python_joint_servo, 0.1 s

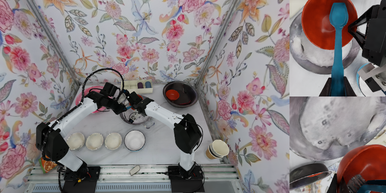R joints 44 105 87 -44 25 -103, 370 -45 155, 60 -1 -80, 51 78 36, 6. L joints -29 94 84 -51 18 15, 332 66 197, 27 -49 -83, -77 -63 12, 19. Camera -125 -64 872, 64 0 -77, -1 -100 0
right.servo_j([0.763, 1.833, 1.512, -0.770, 0.434, -1.801])
right.gripper.move(0.006)
left.servo_j([-0.499, 1.643, 1.470, -0.893, 0.308, 0.265])
left.gripper.move(0.019)

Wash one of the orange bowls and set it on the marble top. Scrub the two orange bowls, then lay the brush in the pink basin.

right.servo_j([0.767, 1.834, 1.515, -0.779, 0.432, -1.801])
right.gripper.move(0.000)
left.servo_j([-0.508, 1.697, 1.503, -1.048, 0.267, 0.307])
left.gripper.move(0.000)
